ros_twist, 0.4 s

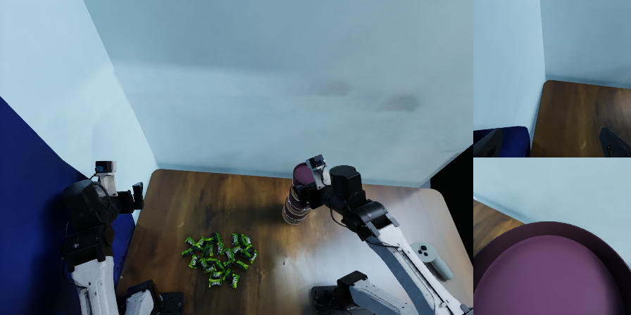R 296 -194 248, 72 29 -62, 38 -93 0, 87. L 273 353 307, 85 0 -53, 1 -100 0, 93. Camera -92 46 959, 57 -2 -82, -4 -100 0

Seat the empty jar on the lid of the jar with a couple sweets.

right_twist: {linear: {x: 0.002, y: 0.002, z: -0.007}, angular: {x: 0.02, y: -0.04, z: 0.00}}
right_gripper: {position: 0.047}
left_twist: {linear: {x: 0.000, y: 0.000, z: 0.000}, angular: {x: 0.00, y: 0.00, z: 0.00}}
left_gripper: {position: 0.095}
